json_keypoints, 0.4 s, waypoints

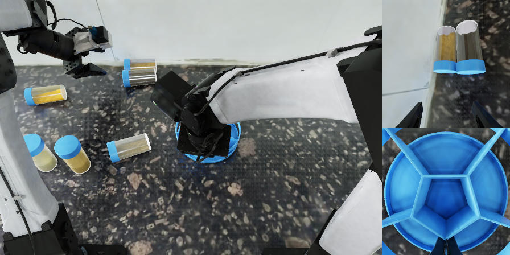R 246 -23 27, 32 -6 -94, -16 -99 1, 2. L 484 258 77, 42 -54 -73, -90 -14 -41, 65. Camera -78 -1 547, 59 2 -81, 2 -100 -1
{"right": {"points": [206.7, -15.8, 140.1, 247.3, -12.3, 26.7, 243.9, -34.3, 27.0]}, "left": {"points": [434.1, 322.7, 164.1, 446.4, 251.6, 59.3, 522.5, 263.5, 94.3]}}

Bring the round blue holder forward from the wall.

{"right": {"points": [206.1, -16.1, 141.8, 246.6, -13.9, 28.4, 243.5, -33.6, 28.7]}, "left": {"points": [436.8, 319.3, 162.4, 447.3, 243.4, 61.0, 523.3, 256.1, 94.0]}}
